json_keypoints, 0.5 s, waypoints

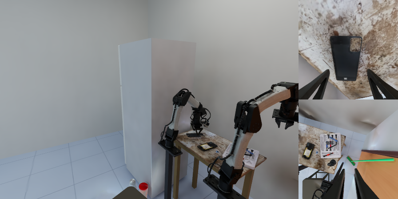R 347 -302 314, 42 13 -90, 29 -96 0, 22. L 333 264 40, 4 -1 -100, -45 -89 -1, 86. Camera -649 -558 648, 49 84 -24, 86 -51 0
{"right": {"points": [297.3, -317.4, 421.9, 341.1, -281.5, 314.0, 353.6, -322.1, 313.9]}, "left": {"points": [328.1, 265.7, 159.8, 309.1, 216.9, 39.5, 356.7, 311.3, 40.2]}}

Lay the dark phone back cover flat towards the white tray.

{"right": {"points": [297.3, -317.5, 422.0, 341.0, -281.3, 314.2, 353.6, -322.0, 314.0]}, "left": {"points": [332.4, 272.7, 127.9, 305.4, 225.2, 8.5, 355.6, 319.4, 7.4]}}
